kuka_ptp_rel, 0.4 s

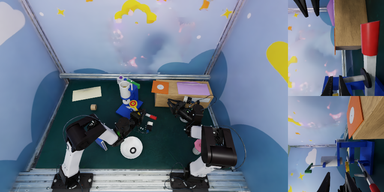R joints -5 89 29 56 -48 87, 387 -220 197, 75 66 -4, -4 -2 -100, 26. L joints -50 119 45 74 -13 90, 360 -62 138, 80 -60 0, 1 1 -100, 10. Camera -131 -47 880, 63 -2 -77, -1 -100 2

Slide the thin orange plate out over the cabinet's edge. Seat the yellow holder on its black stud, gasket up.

R: GRIP(26.9)
L: PTP_REL {A1 1.52, A2 -2.08, A3 -0.63, A4 -4.04, A5 4.37, A6 1.91}
L: GRIP(0.0)
